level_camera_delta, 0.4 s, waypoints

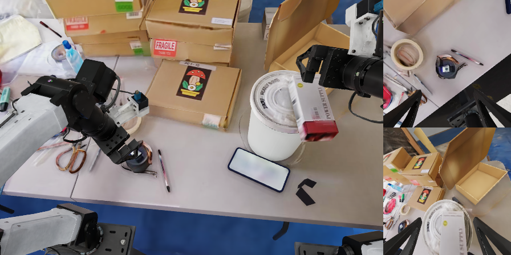R 239 414 389, -21 59 78, 96 28 5, 94. L -206 585 313, 15 98 14, 66 1 -75, 95. Camera 718, -5 86 51, 100 6 0

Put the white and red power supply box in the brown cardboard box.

R496517458493504478501 L504532501498513503501
